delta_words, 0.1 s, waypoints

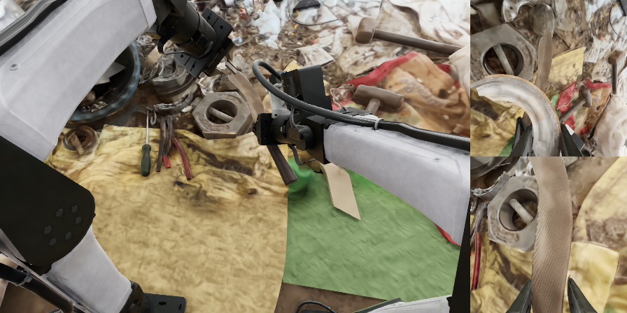R 46 468 341, -37 74 56, 93 28 24, 33. L -39 328 402, 33 84 44, 65 -54 54, 26. Camera 570, -4 87 49, 100 4 0

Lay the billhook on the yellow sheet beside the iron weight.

R right 21 down 6 away 25 tipnear 3 cw 8 tipleft 1 close 33 L right 8 down 7 away 1 tipnear 6 ccw 1 tipright 7 close 26
